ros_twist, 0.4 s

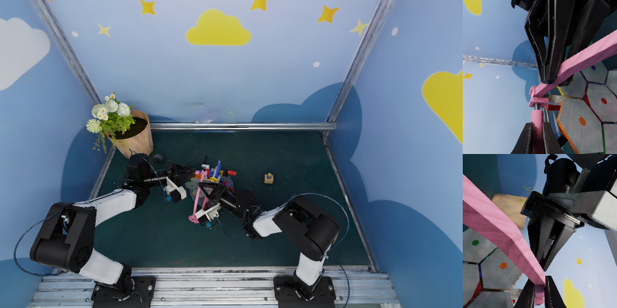R 292 47 206, 52 85 9, -25 5 97, 8. L 341 86 216, 29 -95 -13, -23 6 -97, 12. Camera -122 -54 889, 63 0 -77, 0 -100 0

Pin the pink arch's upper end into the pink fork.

right_twist: {linear: {x: 0.000, y: 0.000, z: 0.000}, angular: {x: 0.00, y: 0.00, z: 0.00}}
right_gripper: {position: 0.000}
left_twist: {linear: {x: -0.005, y: -0.019, z: -0.002}, angular: {x: 0.00, y: 0.00, z: 0.00}}
left_gripper: {position: 0.000}
